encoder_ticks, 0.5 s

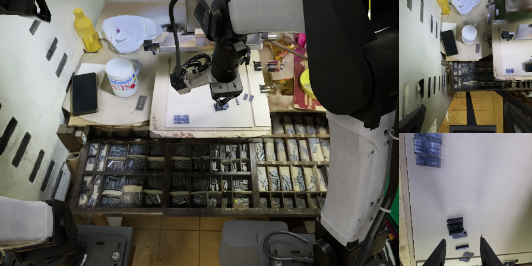R joints 28 115 82 -47 1 -74, 365 -39 44, 16 8 -98, 96 21 17, 38. L joints 13 76 98 -85 7 12, 271 275 317, 47 0 -88, 1 -100 0, 92. Camera -88 -20 556, 55 4 -83, 4 -100 -2
2361,3359,2982,1511,2058,1201,38,2197,2914,3166,1085,2124,2180,92

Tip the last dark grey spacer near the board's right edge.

2368,3366,2978,1515,2075,1188,38,2197,2914,3166,1085,2124,2180,92
